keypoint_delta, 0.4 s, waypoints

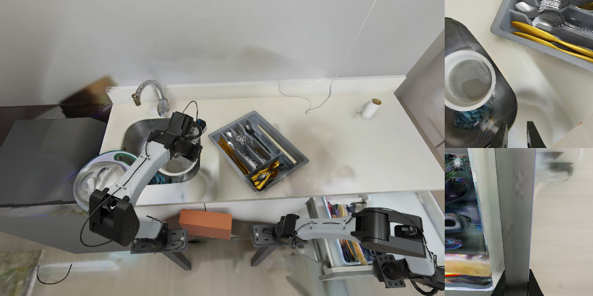R 583 994 82, 1 100 2, 6 2 -100, 17. L -106 756 481, 27 87 41, 84 0 -54, 20. Camera 1122, 0 84 55, 100 0 0

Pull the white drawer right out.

R498508478495501480493499514 L500500500504500497496500502
